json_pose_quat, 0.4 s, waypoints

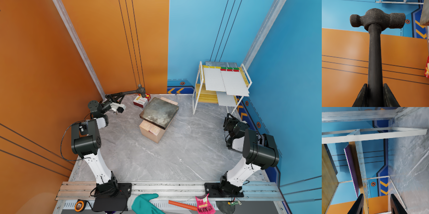R 419 -422 127, 98 -11 -17, -16 6 -99, 36. L 497 289 270, 67 -72 15, 4 -16 -99, 21. Camera -108 28 879, 63 1 -77, 0 -100 -1
{"right": {"position": [0.419, -0.422, 0.127], "rotation": [0.439, -0.498, 0.579, -0.472], "gripper": 0.036}, "left": {"position": [0.497, 0.289, 0.270], "rotation": [0.249, -0.263, 0.598, -0.715], "gripper": 0.021}}

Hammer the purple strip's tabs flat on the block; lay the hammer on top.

{"right": {"position": [0.439, -0.424, 0.157], "rotation": [0.461, -0.476, 0.540, -0.519], "gripper": 0.035}, "left": {"position": [0.497, 0.289, 0.271], "rotation": [0.252, -0.260, 0.599, -0.715], "gripper": 0.000}}
